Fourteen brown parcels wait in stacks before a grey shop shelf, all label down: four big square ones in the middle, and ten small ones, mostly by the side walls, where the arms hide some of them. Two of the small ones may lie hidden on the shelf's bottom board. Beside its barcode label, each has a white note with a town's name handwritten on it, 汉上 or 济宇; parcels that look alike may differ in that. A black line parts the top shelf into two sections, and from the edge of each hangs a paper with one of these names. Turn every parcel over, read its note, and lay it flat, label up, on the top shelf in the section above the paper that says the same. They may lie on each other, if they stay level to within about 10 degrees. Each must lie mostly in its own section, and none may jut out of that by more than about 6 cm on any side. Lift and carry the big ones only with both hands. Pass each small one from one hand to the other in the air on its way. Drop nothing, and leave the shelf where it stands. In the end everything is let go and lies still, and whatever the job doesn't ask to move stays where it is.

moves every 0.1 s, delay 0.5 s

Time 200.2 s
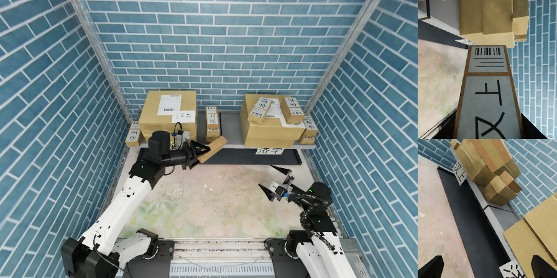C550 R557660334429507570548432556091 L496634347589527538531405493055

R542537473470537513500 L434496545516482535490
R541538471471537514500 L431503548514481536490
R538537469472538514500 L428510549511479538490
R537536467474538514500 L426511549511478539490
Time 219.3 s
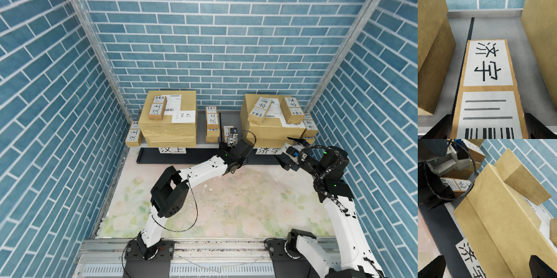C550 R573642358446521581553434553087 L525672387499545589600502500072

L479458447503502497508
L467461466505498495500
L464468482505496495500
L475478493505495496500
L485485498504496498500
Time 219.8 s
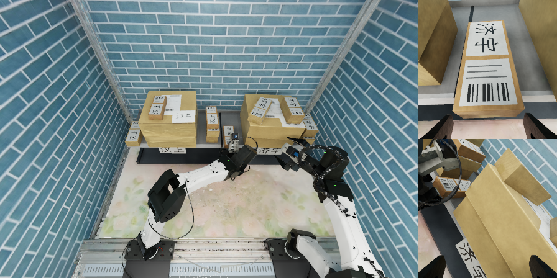C550 R573642358446521581553434553087 L525673375499548587600505498073

L492485500504496497500
L492484501504496497500
L492484501504496497500
L492484501504496497500
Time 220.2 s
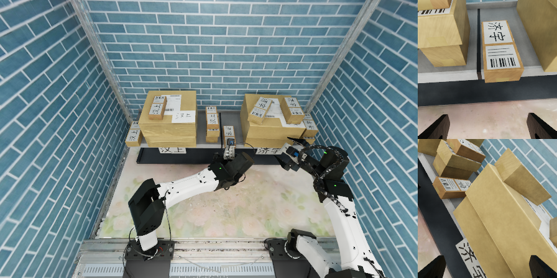C550 R573642358446521581553434553087 L518666364502548588600503495079

L494485500504497497500
L495487500503498498500
L497491500
L499496500
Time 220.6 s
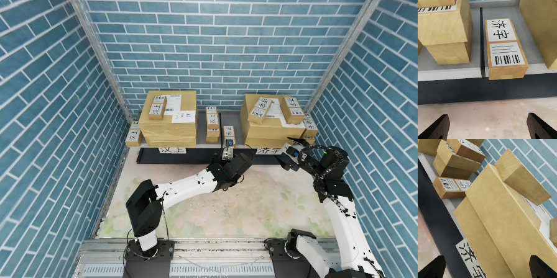C550 R573642358446521581553434553087 L517666363502548588600504496079

hold
hold
hold
hold
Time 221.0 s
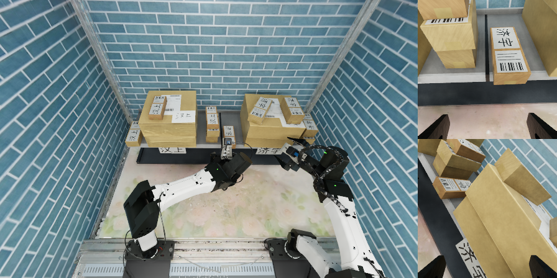C550 R573642358446521582553434553087 L515663363500545589600502499079

hold
hold
hold
hold
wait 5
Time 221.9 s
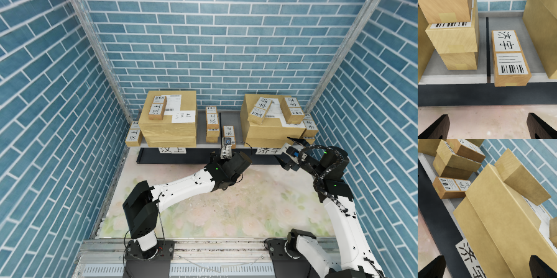C550 R573642358446521582553434552087 L515662363500545589600502499079

done
